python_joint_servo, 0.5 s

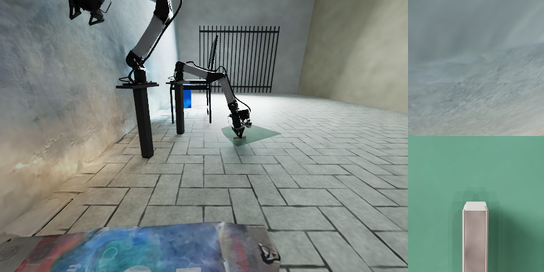R joints 177 197 132 -12 -12 -37, -489 -238 26, -25 -20 -95, -58 82 -2, 11. L joints 18 51 65 -50 15 11, 269 274 720, 83 0 -55, 0 -100 -1, 92. Camera -600 1002 467, 29 -89 -34, -95 -31 1
right.servo_j([3.083, 3.444, 2.312, -0.204, -0.207, -0.645])
right.gripper.move(0.011)
left.servo_j([0.312, 0.890, 1.137, -0.867, 0.260, 0.191])
left.gripper.move(0.092)

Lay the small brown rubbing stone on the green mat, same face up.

right.servo_j([3.084, 3.483, 2.379, -0.222, -0.203, -0.643])
right.gripper.move(0.000)
